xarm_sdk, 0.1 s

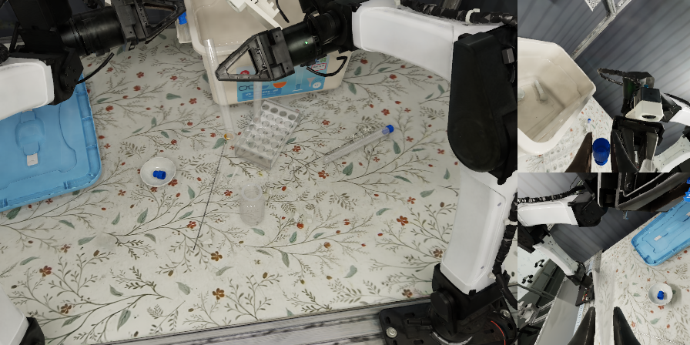R 344 -12 241, -21 97 -15, 73 6 -68, 13. L 450 51 274, 31 -95 -3, -65 -23 73, 14. Camera -141 8 711, 54 -8 -84, -14 -99 0
right.set_servo_cartesian([343.8, -11.9, 240.6, -102.1, -46.1, 21.0])
right.set_gripper_position(122)
left.set_servo_cartesian([450.4, 50.9, 274.3, 92.3, -43.3, 16.3])
left.set_gripper_position(132)

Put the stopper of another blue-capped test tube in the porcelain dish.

right.set_servo_cartesian([361.4, -20.5, 216.3, -112.7, -64.2, 22.3])
right.set_gripper_position(0)
left.set_servo_cartesian([426.9, 63.9, 202.1, 117.2, -58.7, 4.9])
left.set_gripper_position(64)
